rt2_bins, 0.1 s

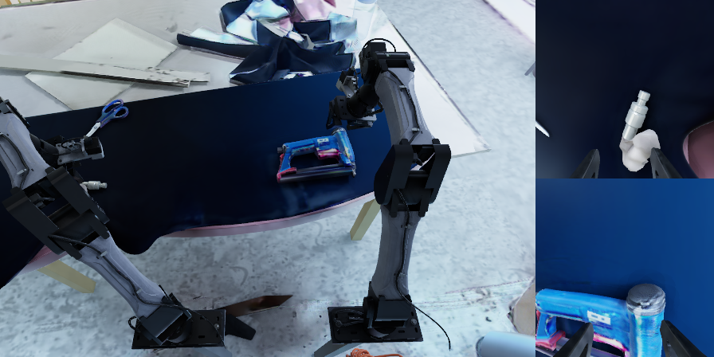R 474 -185 167, 21 28 -94, 15 -96 -26, 61. L 342 489 163, 24 -15 -96, -94 -30 -18, 46. Camera -118 22 831, 54 -1 -84, -2 -100 0

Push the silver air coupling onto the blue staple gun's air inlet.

0 128 127 127 128 128 129 83 128 128 127 127 129 128 130
